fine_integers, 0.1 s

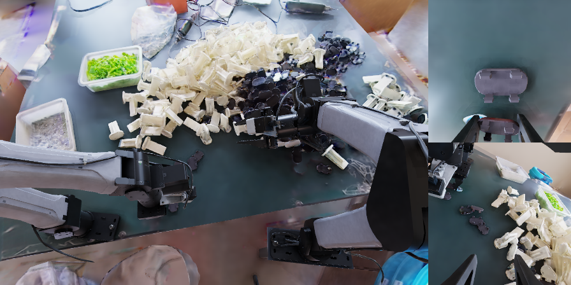R 252 -115 143, -2 94 -35, 89 18 43, 46. L 70 110 17, -2 9 -100, -97 -25 0, 42. Camera -50 -91 632, 48 8 -87, 9 -99 -4
25223,-11507,14339,-11131,-18659,-12827,4632,7031,11031,1720,-24364,18838,1184,4249

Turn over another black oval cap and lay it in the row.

25206,-11509,14334,-11123,-18662,-12809,4740,6970,10836,1822,-24429,18889,1164,3240
